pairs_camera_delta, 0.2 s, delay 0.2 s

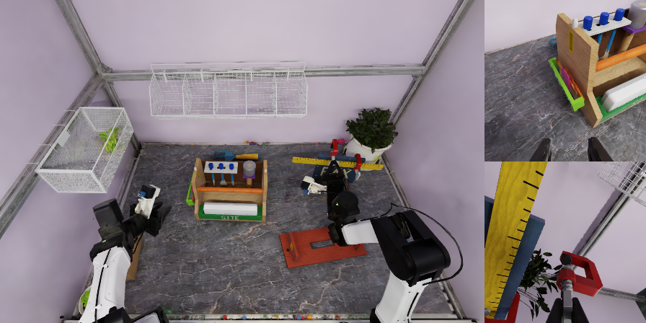R 321 11 863, 13 -86 49, -47 -49 -74, 5. L -254 147 797, 43 -31 85, 88 36 -31, 29. Camera 872, -2 -64 -77

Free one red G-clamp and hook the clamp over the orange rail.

R: position x=+0 y=+5 z=+8 rotation rx=-1.5 ry=+0.0 rz=+0.0 grip=-5 | L: position x=+0 y=+0 z=+0
